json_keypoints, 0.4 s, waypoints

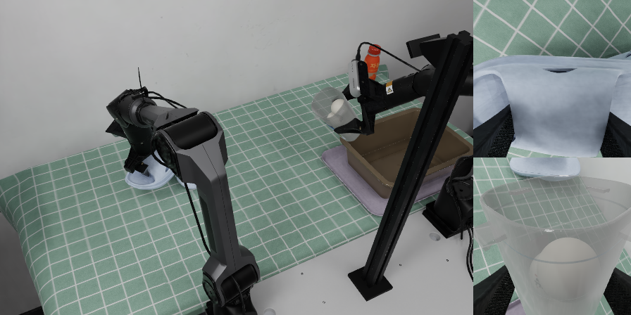R 247 -110 219, 58 49 -64, 81 -43 40, 75. L 402 322 117, 21 -18 -96, 55 -79 27, 66. Camera -393 477 872, 65 -32 -69, -44 -90 0
{"right": {"points": [177.0, -169.2, 296.6, 208.4, -89.6, 200.0, 285.5, -130.3, 238.4]}, "left": {"points": [376.3, 344.1, 232.0, 425.6, 288.3, 128.6, 378.2, 356.1, 105.1]}}

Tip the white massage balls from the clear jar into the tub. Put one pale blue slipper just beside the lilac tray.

{"right": {"points": [168.7, -208.8, 293.8, 217.1, -152.6, 195.6, 260.7, -174.5, 219.6]}, "left": {"points": [363.6, 320.2, 229.0, 396.4, 275.5, 120.2, 378.1, 315.6, 107.8]}}
